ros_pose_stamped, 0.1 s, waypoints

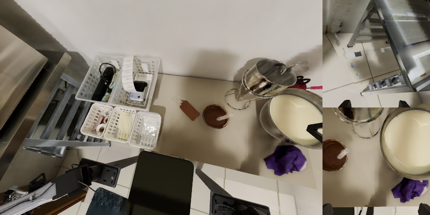R 274 -358 304, 44 -1 -90, -2 -100 0, 92. L -166 760 -153, 57 61 -55, 81 -33 48, 51. Camera 181 -21 566, 32 16 -94, 20 -98 -10
right_pose: {position: {x: 0.2740, y: -0.3583, z: 0.3041}, orientation: {x: 0.974, y: -0.011, z: 0.225, w: 0.001}}
right_gripper: {position: 0.0920}
left_pose: {position: {x: -0.1661, y: 0.7595, z: -0.1533}, orientation: {x: -0.667, y: -0.575, z: -0.472, w: 0.047}}
left_gripper: {position: 0.0513}

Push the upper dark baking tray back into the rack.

left_pose: {position: {x: -0.1633, y: 0.8013, z: -0.1820}, orientation: {x: -0.633, y: -0.582, z: -0.507, w: 0.056}}
left_gripper: {position: 0.0501}
